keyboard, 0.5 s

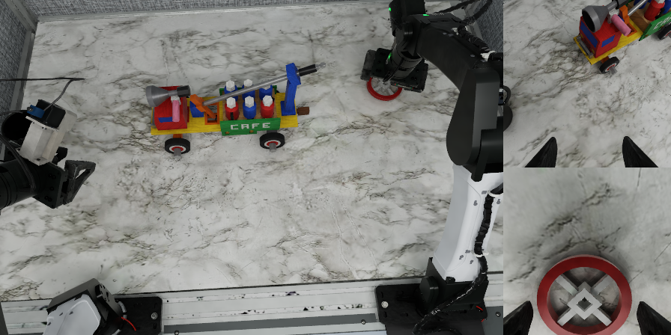R 312 763 533, 8 96 25, 96 0 -28, 90. L -298 578 250, 31 74 59, 88 0 -47, 56. Camera 790, -1 93 38, 100 1 0

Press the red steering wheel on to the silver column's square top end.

R> f9 w2
